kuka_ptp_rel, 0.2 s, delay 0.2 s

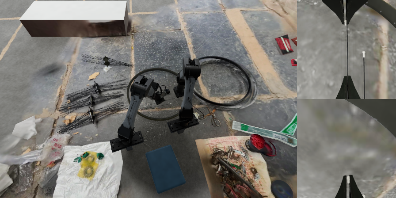R joints -22 128 56 -19 -1 68, 288 -311 20, -2 3 -100, -100 -1 2, 7. L joints -43 141 70 11 30 40, 287 -178 28, -3 -66 -75, -100 2 2, 3. Camera -344 167 1143, 52 -17 -84, -32 -95 0

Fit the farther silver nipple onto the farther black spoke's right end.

R: PTP_REL {A1 -0.01, A2 -0.07, A3 -0.07, A4 0.00, A5 0.00, A6 -0.01}
R: GRIP(0.3)
L: PTP_REL {A1 -0.01, A2 -0.05, A3 -0.04, A4 -0.04, A5 0.04, A6 0.08}
L: GRIP(0.0)
